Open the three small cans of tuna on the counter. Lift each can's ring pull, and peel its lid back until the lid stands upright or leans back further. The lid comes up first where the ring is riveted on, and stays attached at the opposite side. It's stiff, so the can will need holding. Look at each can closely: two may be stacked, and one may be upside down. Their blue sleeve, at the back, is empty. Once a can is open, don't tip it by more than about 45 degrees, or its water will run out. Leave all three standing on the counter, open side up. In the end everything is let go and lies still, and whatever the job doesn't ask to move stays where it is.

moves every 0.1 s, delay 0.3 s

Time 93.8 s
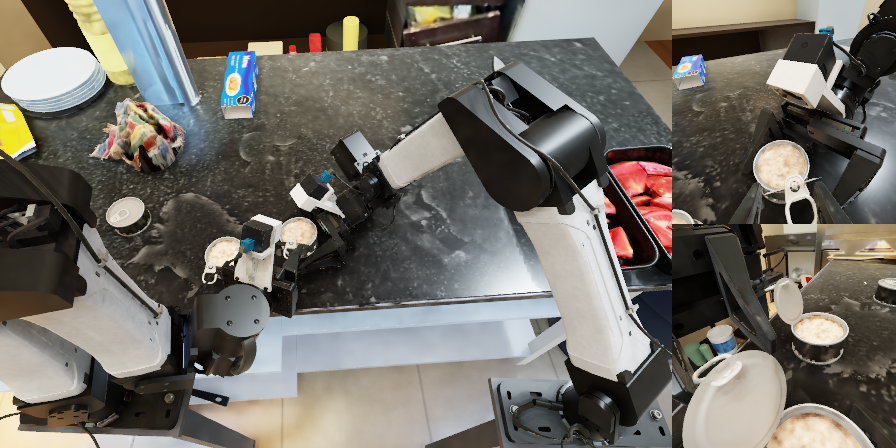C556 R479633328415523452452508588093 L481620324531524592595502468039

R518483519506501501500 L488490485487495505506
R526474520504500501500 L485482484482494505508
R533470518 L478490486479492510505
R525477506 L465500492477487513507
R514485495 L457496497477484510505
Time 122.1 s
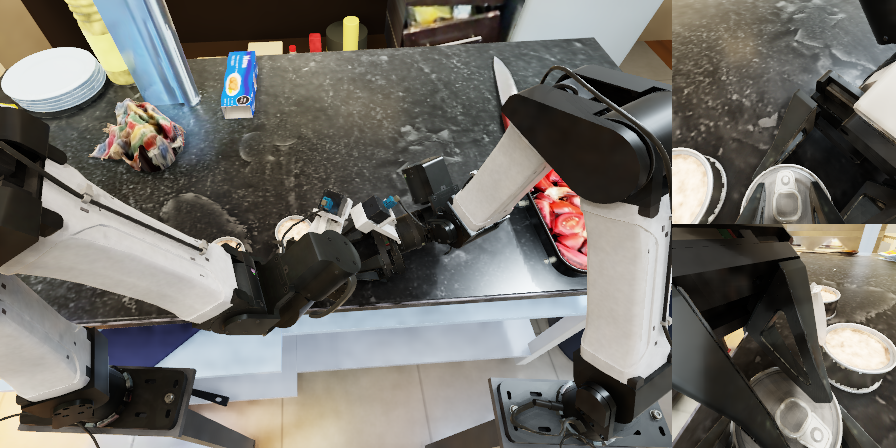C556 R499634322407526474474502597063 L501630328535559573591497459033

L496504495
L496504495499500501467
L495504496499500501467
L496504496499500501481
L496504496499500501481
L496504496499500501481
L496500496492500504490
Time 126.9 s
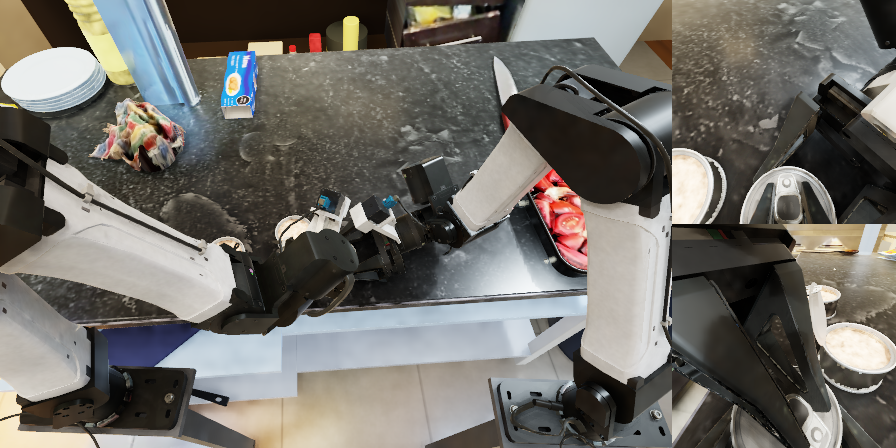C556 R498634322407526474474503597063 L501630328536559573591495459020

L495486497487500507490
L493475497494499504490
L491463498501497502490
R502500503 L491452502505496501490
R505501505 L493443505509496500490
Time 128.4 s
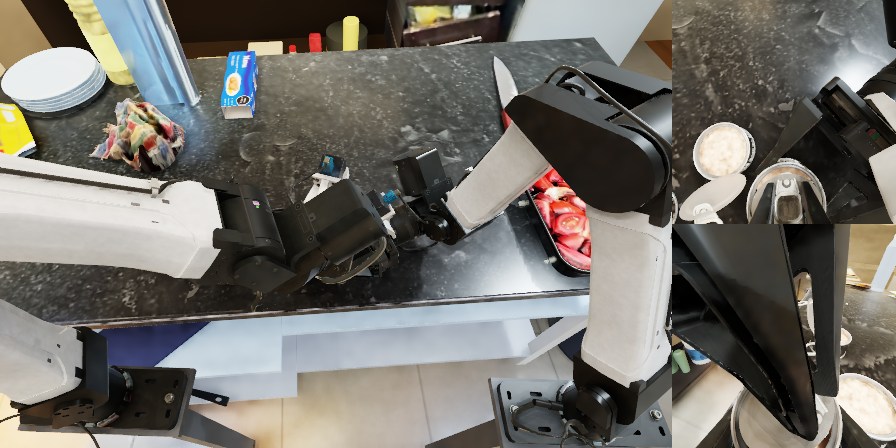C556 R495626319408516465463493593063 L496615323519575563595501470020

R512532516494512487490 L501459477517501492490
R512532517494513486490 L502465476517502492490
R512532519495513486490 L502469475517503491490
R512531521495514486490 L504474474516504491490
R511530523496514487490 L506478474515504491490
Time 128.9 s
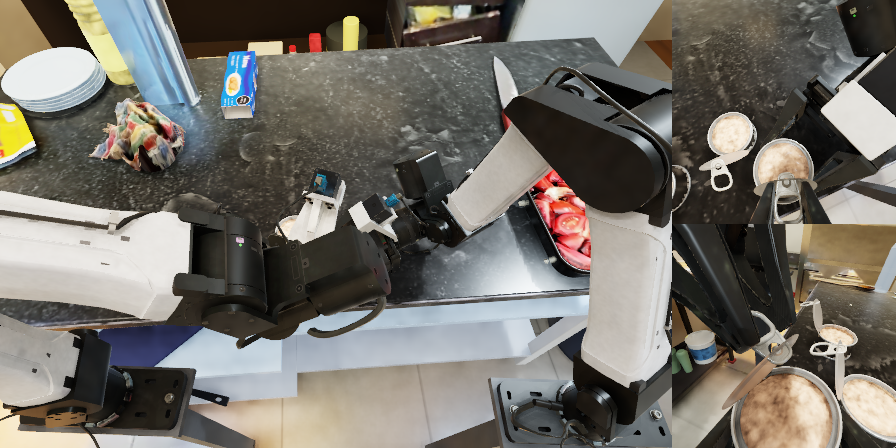C556 R495626317408515463462494592063 L496610314520566572596502471020

R511528524497514487490 L504484472514505491490
R511528527498515488490 L502488470514506492490
R512527529499515488490 L501495468514507492490
R512526532500516489490 L500500467513507494490
R512524536502516490490 L499505467513509495490
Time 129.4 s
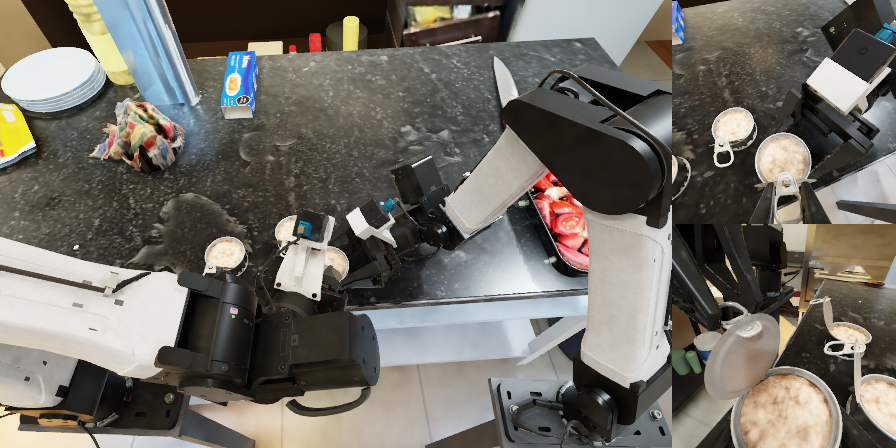C556 R495627313410516460459500591063 L494611307524552582596500472020

R512521538503517491490 L498510467512510497490
R512519541504517491490 L498515469510510498490
R513515543505517493490 L498519469508511500490
R512512545505517494490 L498524471504512503490
R512509546505516495490 L498528472499513505490
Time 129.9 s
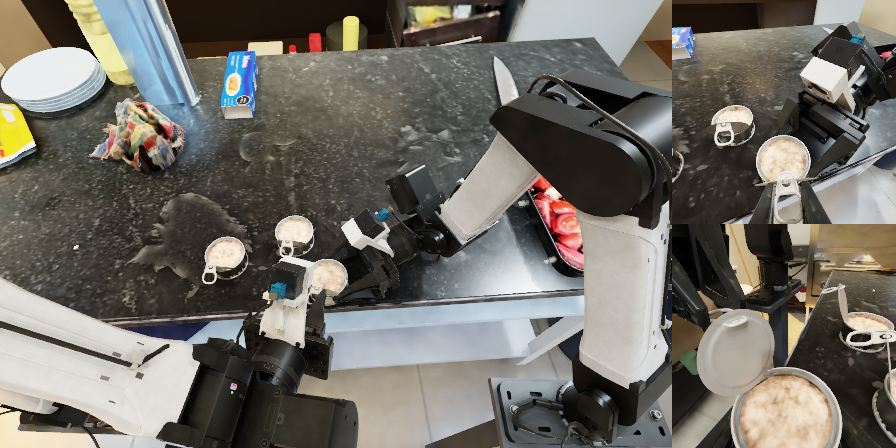C556 R495631310411519458459505591063 L492615300529533590596494471021

R512506547505516496490 L498532474496513507490
R512504547505516497490 L499537475494514509490
R512503547504516497490 L500538480493514510490
R512504546503516496490 L503539485491515511490
R512504545502515496490 L506528500492514512490
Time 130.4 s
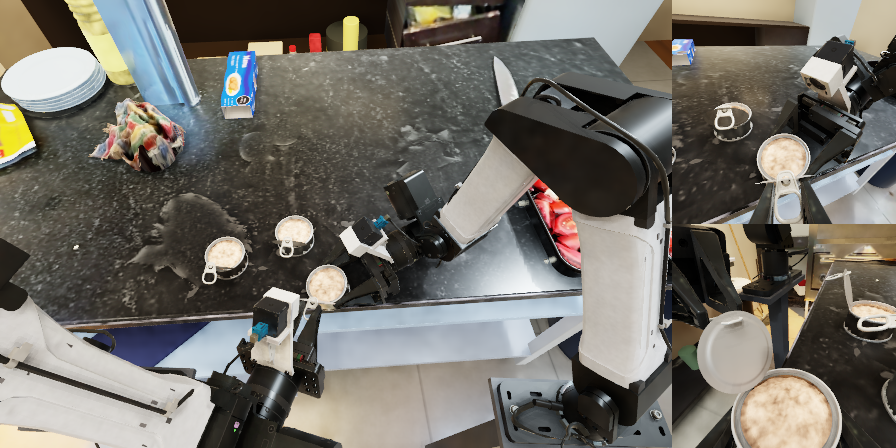C556 R495633310411521460460505591063 L490619298533520592594490469021

R512504544501515496490 L510517515494512512490
R512504541501514496490 L512512520494512512490
R512505534499513496490 L515507518495513512490
R510506524498510496490 L516503512498513510490
R507506517497508496490 L515501509500511509490
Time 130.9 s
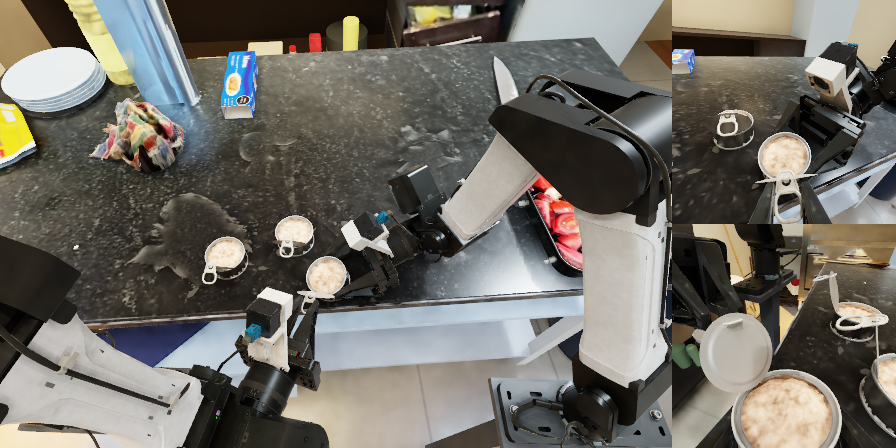C556 R495633316409523466465499594063 L490620304534517593594489468021

R505505511497505497490 L513499507502509508490
R502505506497503497490 L510500504502507508490
R500505503497502497490 L509499504503506508490
R499505501497502497490 L509498504503506507490
R499505499497501497490 L509496505503505507490
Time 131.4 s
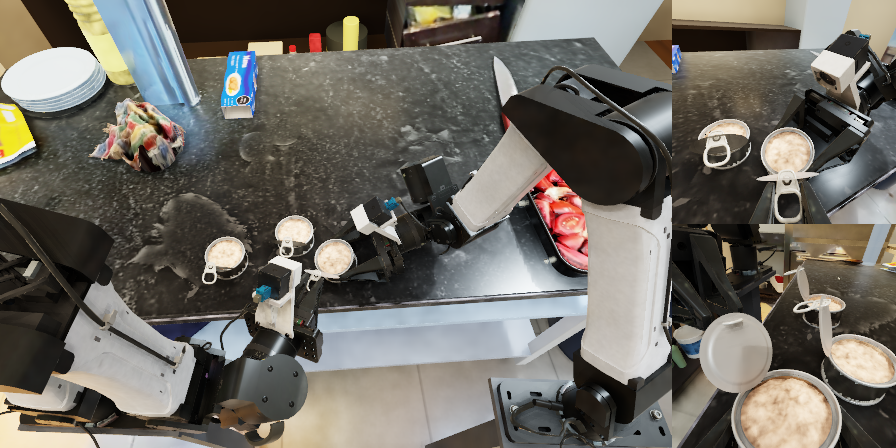C556 R498633322407523473472499596063 L492620310539521590592491463020

R499504498498501497490 L510495505504505506490
R499504497 L510495505504505506490
R499503496 L510496503503505505490
R499503495 L510496501502505505490
R499503495 L510496500502504504490
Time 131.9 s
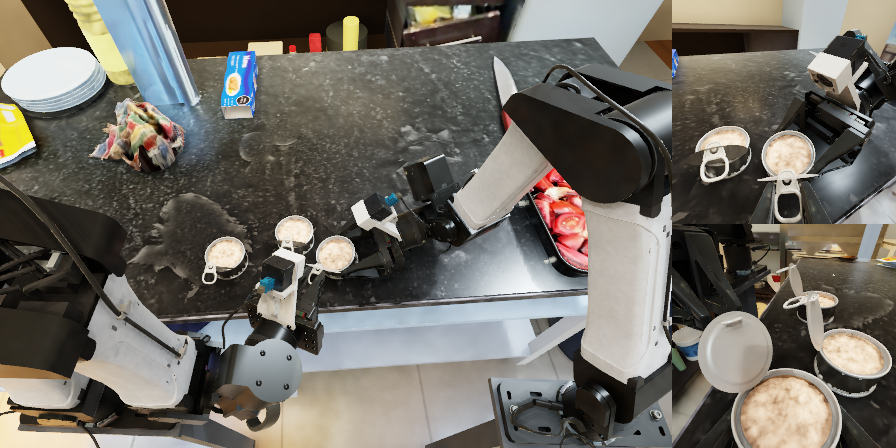C556 R498633323406524474474501597063 L492620312539520590592494461020

R500503495 L509497499502504504490
R500502495 L509497499502504503490
R500502496 L509497499501504503490
R500502495 L509497499501504503490
R500502495 L509497498501503502490
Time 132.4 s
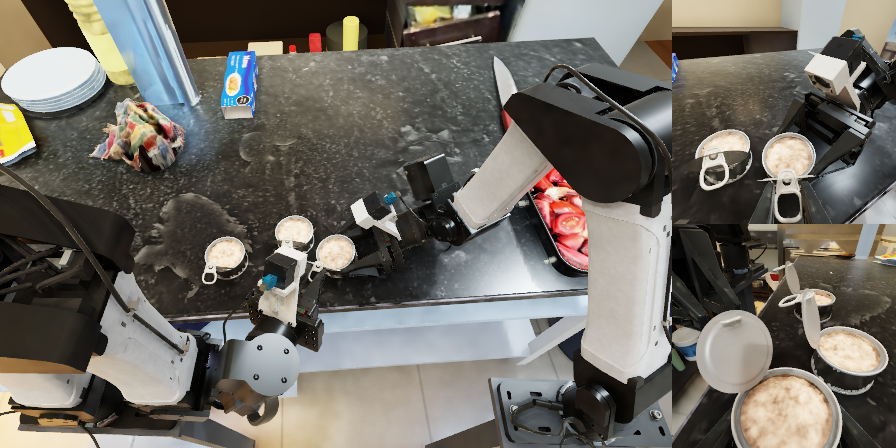C556 R498633324406525475475502597063 L492620313540520590592496461020

R500501495 L508497498500503501490
R500501494 L507497498
R500501494 L506497498
R500500494 L505498498499502498490
R500500494 L504498497499502497490
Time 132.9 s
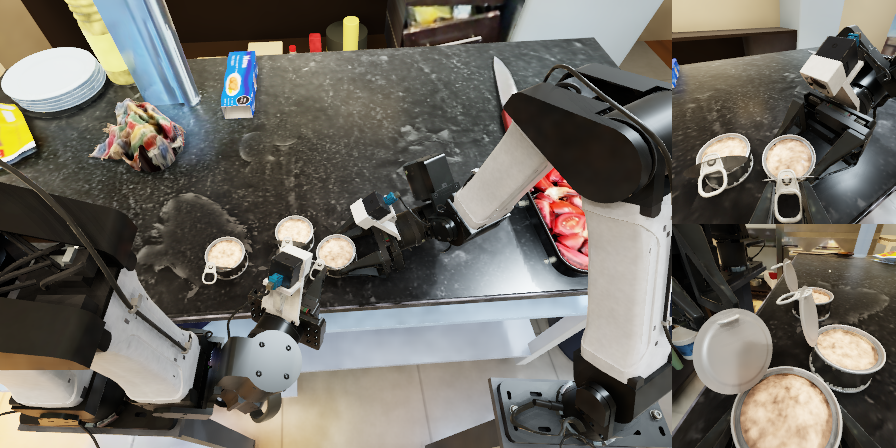C556 R498634324406526476476501597063 L493620313539520590592500460020

R500500494 L504498497499502497490
R500500494 L504498498499502497490
R500500494 L504498498499502497490
R500500494 L504498498499502497490
R500500494 L504498498499502497490
R500500494 L504498498499502497490
R500500495 L503498498499502497490
R500500495 L503498498499502497490
R500500495 L503498498499502497490
R500500494 L503498498499501497490
R500500495 L503498498499501497490
R500500495 L503498498
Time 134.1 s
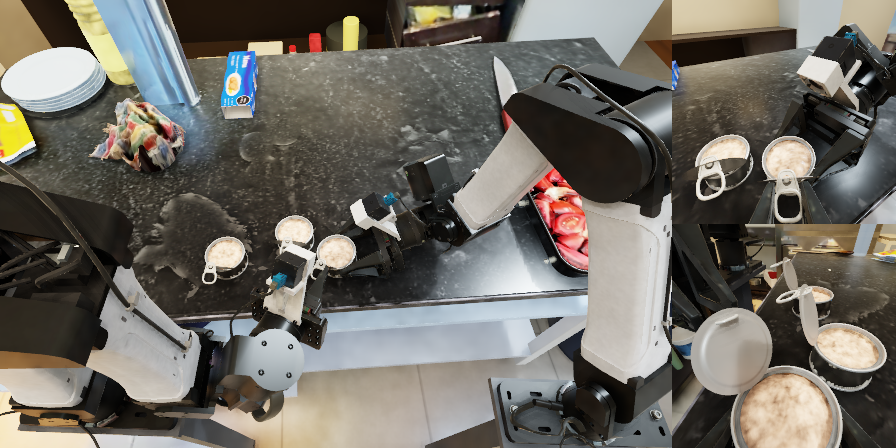C556 R499634324406526476476502597063 L493620313539520590591502460020

R500500495 L503498498
R500500495 L503498498
R500500495 L503498499
R500500495 L503498499
R500500495 L503499499
R500500495 L502499499
R500499495 L502499499
R500499495 L502499499
R500500495 L502499499
R499500496 L502499499
R499500496 L502499499
R499500496 L502499499
R499500496 L502499500
R499499496 L502499500
R499499496
R499499496 L502499500
R499499496
R499498496
R499498496501498501532 L501499500500501499520
R499498496501498501532 L501499500500500499520
R499497497502498502527 L499500501500499500517
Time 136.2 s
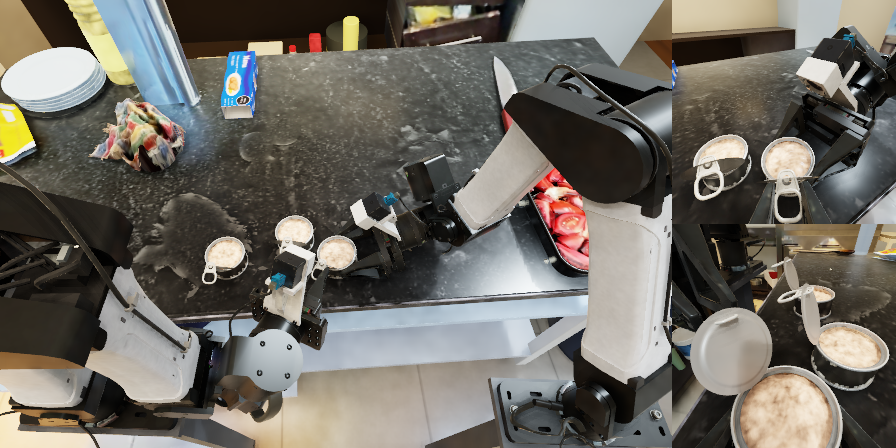C556 R499634324406526476476503597063 L493619313540520589591500459020

R501496501 L481499514504488504500
R501495501499499503500 L474500519506484505500
R501495501 L473499519506484505500
R501495501 L474500517506484505500
R512487505 L473497507500485509506
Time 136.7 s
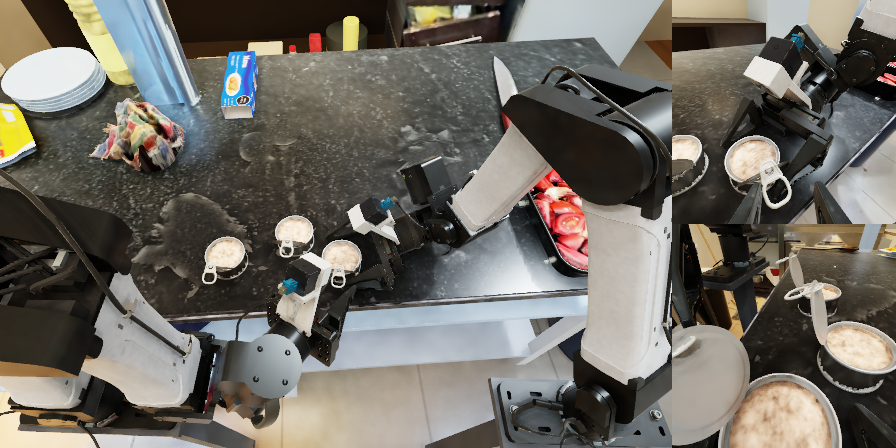C556 R498635322407527475475502597093 L501620308555523580583492445039

R523479508 L472493497494487512506
R532469510 L474483490492488511514
R534460511502498504500 L475483486492490513511
R529447509505496507500 L469486488496490517525
R524435507508495509500 L465482490500490518520
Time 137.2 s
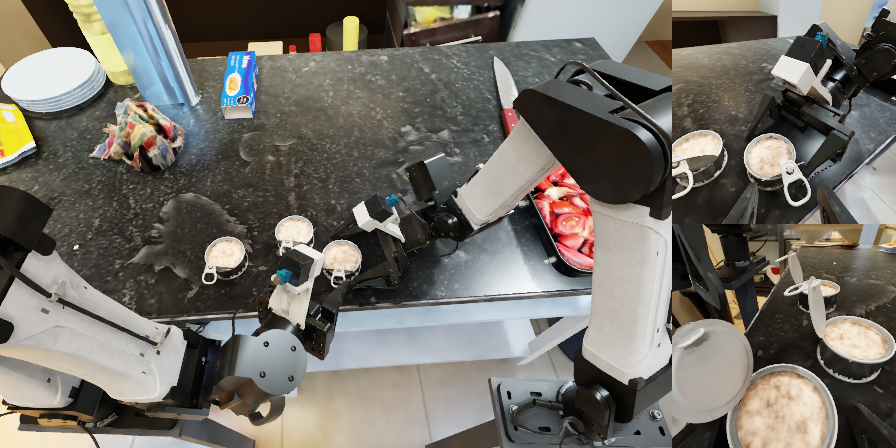C556 R504634324408530476477509597093 L498614307550529581586489451050

R521426506509495511500 L466470492504491514530
R520422505509495512500 L469460493507491510521
R512438503508496512500 L473469500509491508511
R505455500507497512500 L477480506510491506500
R500469498507498511500 L480490511510492505500
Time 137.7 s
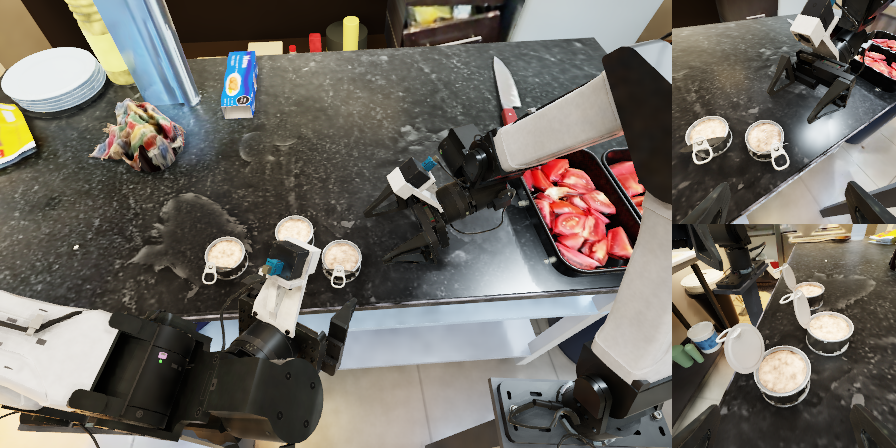C556 R515619328409533474477511597093 L494605298546544577588492452094

R497473504509499511500 L486490510510493503500
R495474508511500512500 L491487509510494501500
R495475511512501512500 L493486509510495500500
R495477511511501511500 L495485508509496499500
R496482510509501509500 L497487506508496498500
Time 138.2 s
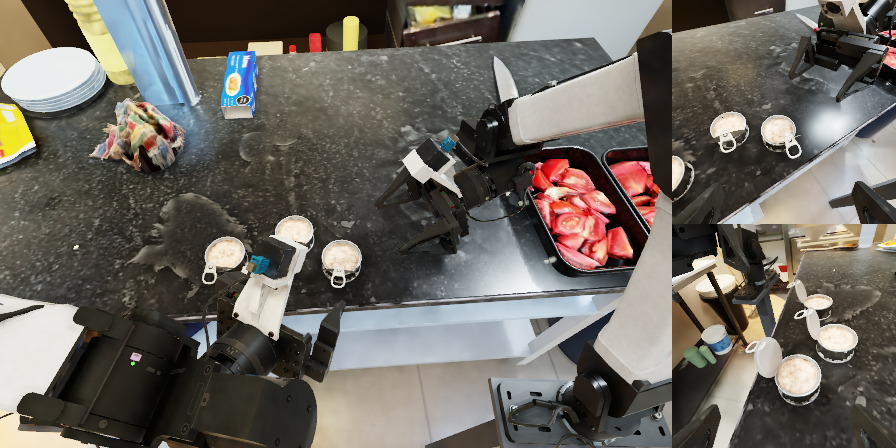C556 R518614325410531470473514595093 L490603298540546579589498455094

R497489508506501506500 L498488505507497498500
R499496505503501503500 L499491503505498499500
R500500502 L499495502503499499500
hold
hold
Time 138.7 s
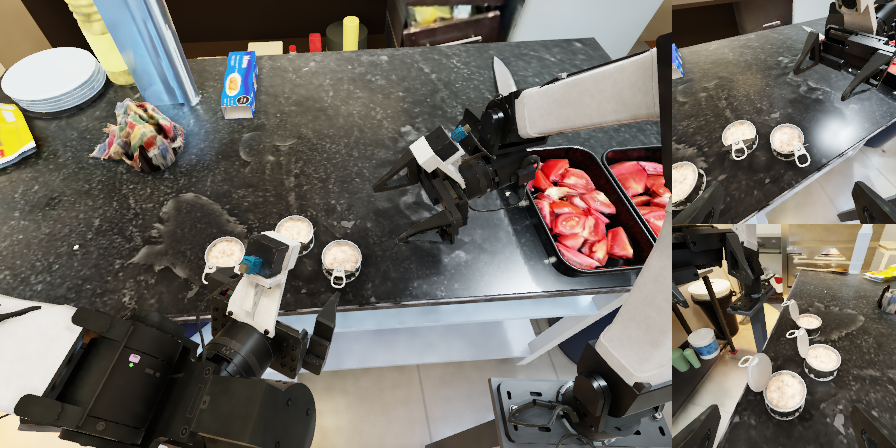C556 R517608328407525473473502596093 L489600299538540584591501458094

hold
R500502498
R501502498
R501502498
R501502498
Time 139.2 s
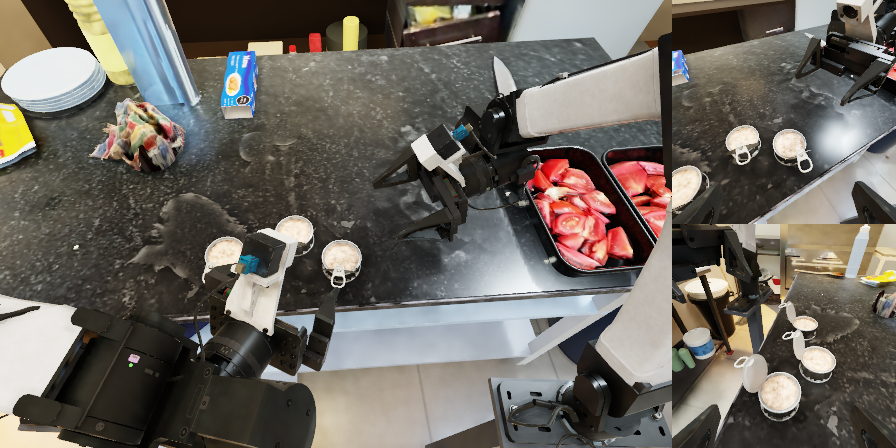C556 R517608329407525474473500596093 L488599300538538584591501459094

R501502498
R501502498 L500502500
R500502498 L500502500
L500503500
L500503500
L499503500
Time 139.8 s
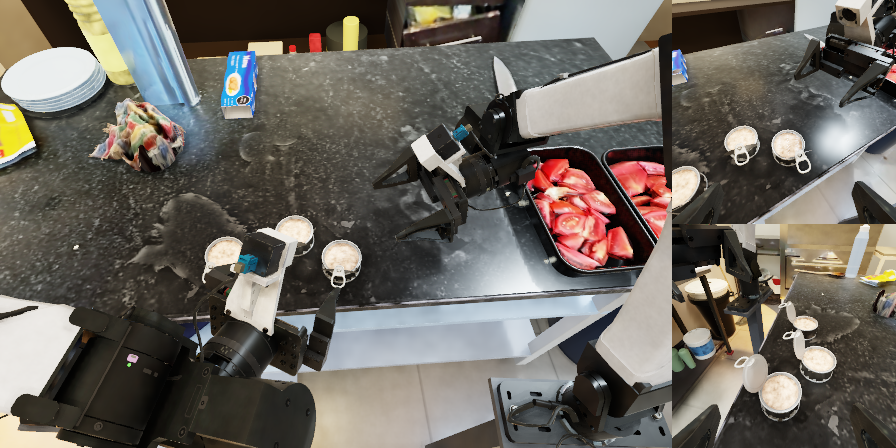C556 R517608328407525474474501596093 L489599300538538584591500459094

L499503500
L499503500
L499503500
L499502500
hold
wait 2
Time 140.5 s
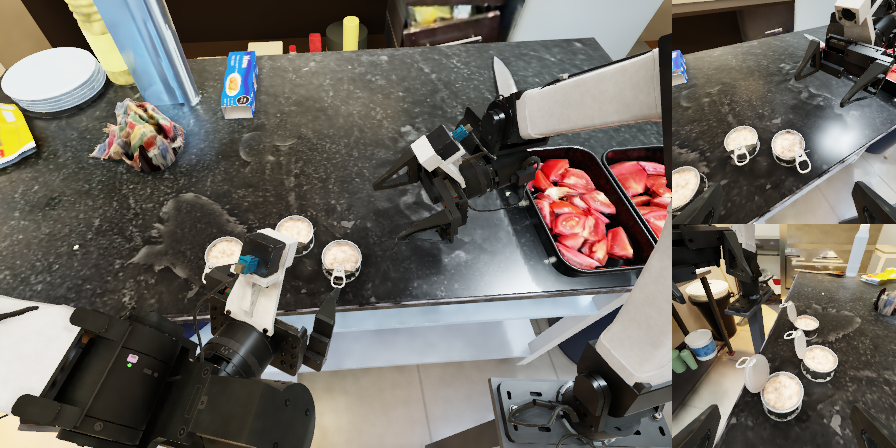C556 R517608328407525474474502596093 L489599300538538584591501459094

hold
hold
hold
hold
hold
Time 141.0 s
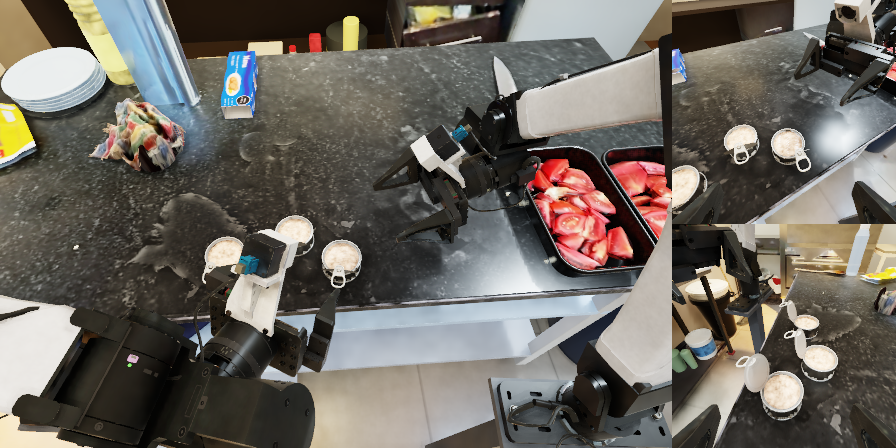C556 R517608328407525474474502596093 L489599300538538584591500458094

done
